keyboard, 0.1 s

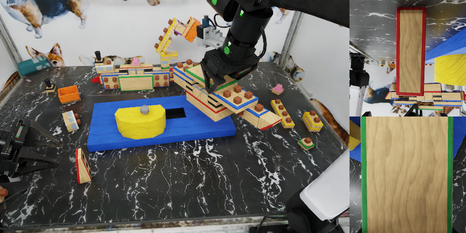R 109 297 446, -15 95 26, 84 -2 54, 64. L -267 392 313, 81 55 19, -24 1 97, 56. Camera 505, 0 67 74, 100 0 0

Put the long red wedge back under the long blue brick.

R> x40 L> d4 f3 w2
